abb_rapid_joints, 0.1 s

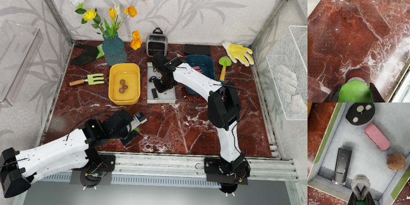R joints 43 122 104 -57 2 10, 365 -6 82, 21 12 -97, 49 -87 0, 13. L joints -55 48 30 -38 0 0, 131 117 92, 32 -46 -83, -82 -57 0, 34. Camera -130 27 891, 45 1 -89, 3 -100 1
T_ROB_R: MoveAbsJ [43.0,122.1,103.8,-57.4,2.3,10.4], vmax, fine, tool0;
T_ROB_R: g_MoveTo 13.1;
T_ROB_L: MoveAbsJ [-55.1,47.7,29.7,-38.0,0.5,0.0], vmax, fine, tool0;
T_ROB_L: g_MoveTo 34.2;

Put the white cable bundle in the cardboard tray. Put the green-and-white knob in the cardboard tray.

T_ROB_R: MoveAbsJ [43.5,122.2,97.3,-49.5,3.3,12.8], vmax, fine, tool0;
T_ROB_R: g_MoveTo 0.0;
T_ROB_L: g_MoveTo 0.0;
